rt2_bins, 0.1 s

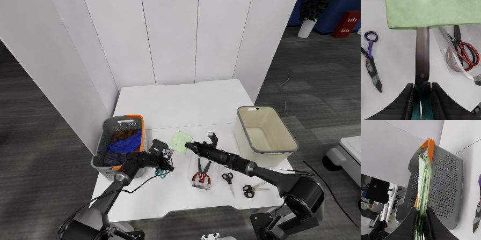R 353 16 278, 58 79 -21, 17 -37 -91, 7. L 297 134 232, 38 -40 -83, -61 -79 10, 18. Camera -94 70 936, 69 -3 -73, -7 -100 -3

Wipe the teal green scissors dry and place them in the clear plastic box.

0 135 122 125 127 128 128 255 129 128 129 128 127 128 255
